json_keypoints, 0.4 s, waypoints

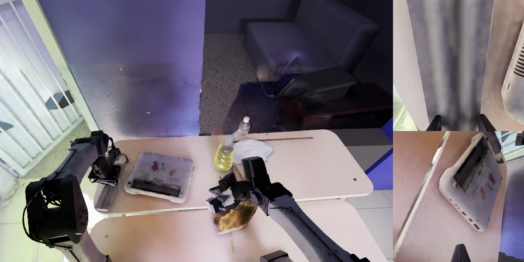R 248 -92 123, 33 72 -61, 66 29 70, 0. L 332 304 48, 2 0 -100, -15 -99 -1, 36. Camera -92 -4 800, 68 -5 -73, -5 -100 2
{"right": {"points": [208.2, -178.9, 195.5, 241.3, -95.0, 115.8, 254.4, -89.3, 129.7]}, "left": {"points": [329.4, 303.3, 168.2, 327.8, 275.7, 48.1, 336.3, 331.5, 48.4]}}

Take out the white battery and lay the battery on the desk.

{"right": {"points": [208.1, -178.9, 195.6, 241.2, -95.0, 115.8, 254.3, -89.3, 129.8]}, "left": {"points": [332.0, 306.2, 150.5, 327.4, 280.5, 30.6, 334.3, 331.4, 30.4]}}
